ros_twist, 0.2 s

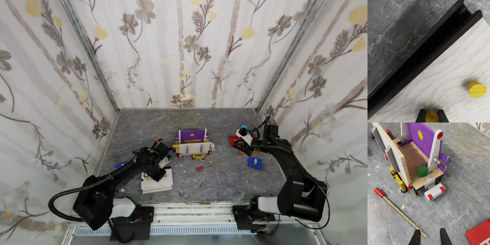R 309 -238 176, 41 71 -58, 87 -50 0, 20. L 169 198 74, -1 0 -100, -61 -79 0, 14. Camera -127 63 893, 64 -2 -77, -1 -100 1

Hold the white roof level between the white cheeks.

right_twist: {linear: {x: 0.000, y: 0.000, z: 0.000}, angular: {x: 0.00, y: 0.00, z: 0.00}}
right_gripper: {position: 0.020}
left_twist: {linear: {x: 0.006, y: -0.004, z: 0.014}, angular: {x: -0.01, y: -0.07, z: -0.10}}
left_gripper: {position: 0.000}
